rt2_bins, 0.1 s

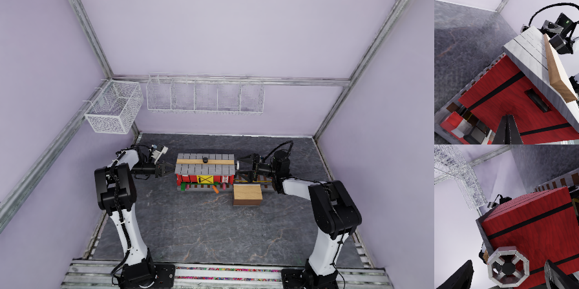R 408 -43 164, 21 97 -10, -40 -1 -92, 73. L 405 252 131, 18 -95 -26, -67 -31 67, 0. Camera -51 50 859, 64 1 -77, 3 -100 1

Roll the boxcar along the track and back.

0 126 126 128 128 128 129 51 128 128 128 128 128 127 255
